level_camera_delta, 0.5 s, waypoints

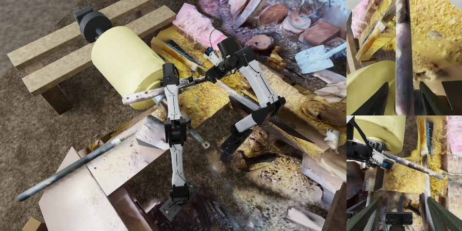R 198 896 722, -35 87 34, 70 0 71, 92. L 13 1074 768, 18 84 50, 30 44 -85, 63. Camera 1208, 0 88 48, 100 0 0

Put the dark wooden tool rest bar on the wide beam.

R500500500 L503518513501500501499
